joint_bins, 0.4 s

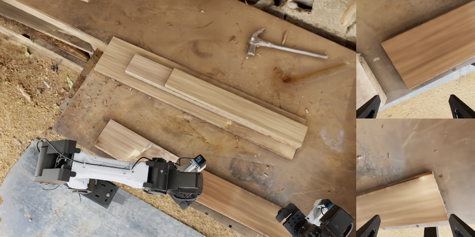R joints -18 65 43 -60 -11 2, 196 -339 83, 20 14 -97, -31 -93 -20, 95. L joints -67 89 60 -45 -3 -45, 137 11 82, 16 -24 -96, -38 -91 17, 95. Camera 24 -32 1144, 28 15 -95, 47 -88 0

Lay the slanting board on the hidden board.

128 129 126 130 128 128 255 128 129 126 131 127 128 255
